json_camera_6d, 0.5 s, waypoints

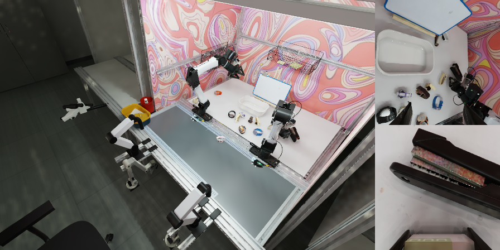R 746 74 1436, 63 39 67, 36 62 -70, 57. L 418 -385 1469, 81 46 36, 48 -19 -85, 53. Camera 1037, 0 -74 -67
{"right": {"position": [0.746, 0.074, 1.436], "rotation": [0.685, -0.684, -0.251, 0.358, 0.615, -0.703], "gripper": 0.057}, "left": {"position": [0.418, -0.385, 1.469], "rotation": [0.324, -0.869, 0.374, 0.485, -0.187, -0.854], "gripper": 0.053}}

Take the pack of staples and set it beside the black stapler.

{"right": {"position": [0.745, 0.075, 1.435], "rotation": [0.685, -0.684, -0.251, 0.358, 0.615, -0.703], "gripper": 0.074}, "left": {"position": [0.418, -0.385, 1.469], "rotation": [0.322, -0.870, 0.374, 0.486, -0.187, -0.854], "gripper": 0.054}}
